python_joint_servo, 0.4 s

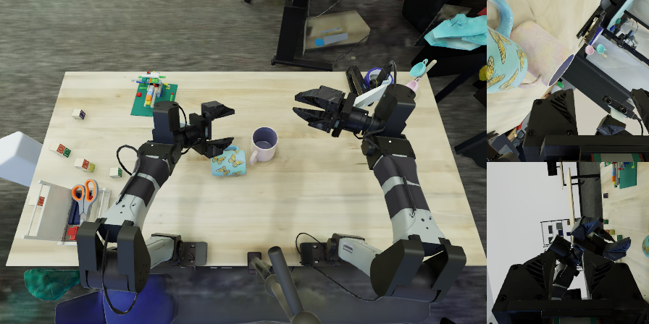R joints -7 76 58 -2 -70 73, 352 -102 319, 43 90 -11, -8 -9 -99, 35. L joints -6 78 49 -9 45 -90, 359 80 190, 49 -75 -44, 61 -6 79, 74. Camera -14 35 863, 36 0 -93, 0 -100 0
right.servo_j([-0.115, 1.318, 1.009, -0.037, -1.218, 1.278])
right.gripper.move(0.035)
left.servo_j([-0.102, 1.370, 0.859, -0.162, 0.779, -1.564])
left.gripper.move(0.074)

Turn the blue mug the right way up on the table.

right.servo_j([-0.116, 1.322, 1.006, -0.043, -1.220, 1.279])
left.servo_j([0.025, 1.530, 1.096, -0.916, 0.752, -1.549])
left.gripper.move(0.090)
